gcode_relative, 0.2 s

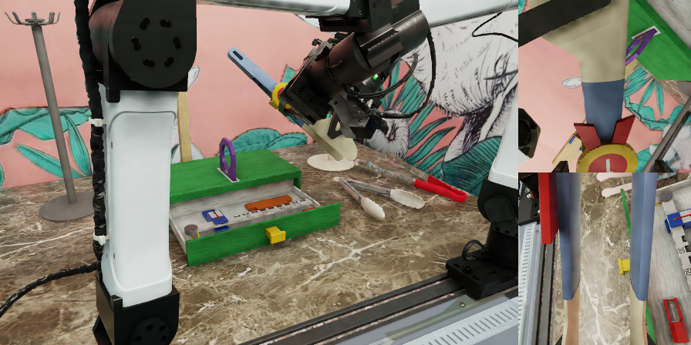R 230 -88 216, -17 73 -66, 94 -9 -34, 39. L 219 -12 287, 89 3 -46, -33 73 -60, 54. Camera -320 291 410, 84 -37 -38, -40 -91 0

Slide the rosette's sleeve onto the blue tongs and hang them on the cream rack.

T1 G91 G1 X-0.6 Y-0.2 Z-0.1 A-0.1 B0.2 C0.0 S0.0
T2 G91 G1 X-9.4 Y-0.4 Z4.4 A0.0 B0.0 C0.0 S52.6
